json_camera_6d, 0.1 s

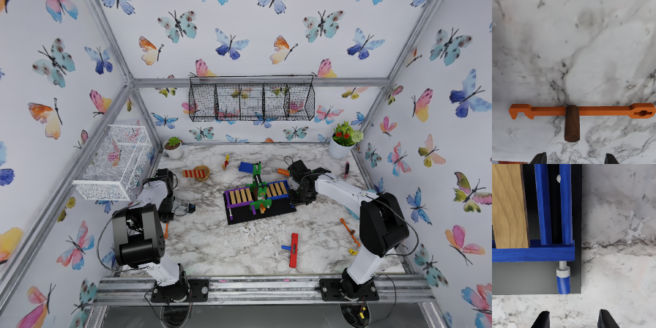R 223 167 908, -3 48 87, 98 -16 12, 34. L -339 225 875, -26 64 72, 14 76 -63, 39. Camera 881, 0 -63 -78
{"right": {"position": [0.223, 0.167, 0.908], "rotation": [-0.196, -0.861, 0.470, 0.980, -0.158, 0.118], "gripper": 0.034}, "left": {"position": [-0.339, 0.225, 0.875], "rotation": [0.956, 0.064, 0.287, 0.138, 0.763, -0.632], "gripper": 0.039}}

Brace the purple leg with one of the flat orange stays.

{"right": {"position": [0.223, 0.167, 0.908], "rotation": [-0.196, -0.861, 0.470, 0.980, -0.158, 0.118], "gripper": 0.035}, "left": {"position": [-0.347, 0.240, 0.897], "rotation": [0.952, 0.062, 0.300, 0.149, 0.763, -0.629], "gripper": 0.040}}
